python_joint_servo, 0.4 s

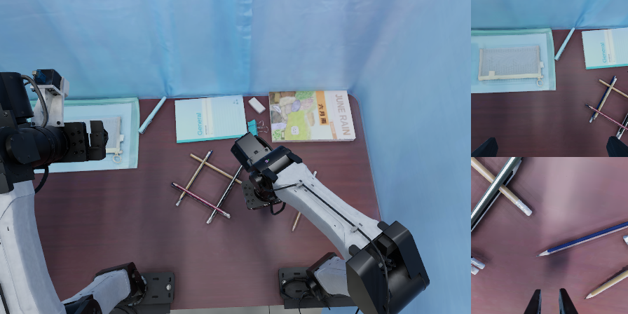R joints 34 84 57 -62 0 21, 201 -97 75, 1 0 -100, 22 -98 0, 18. L joints 12 76 99 -84 7 10, 273 267 313, 50 -1 -87, -1 -100 1, 95. Camera 15 -13 867, 35 -2 -93, -4 -100 1
right.servo_j([0.591, 1.474, 0.987, -1.077, 0.005, 0.366])
right.gripper.move(0.018)
left.servo_j([0.213, 1.320, 1.719, -1.462, 0.125, 0.179])
left.gripper.move(0.095)

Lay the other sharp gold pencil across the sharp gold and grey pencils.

right.servo_j([0.175, 1.279, 0.799, -1.034, 0.038, 0.576])
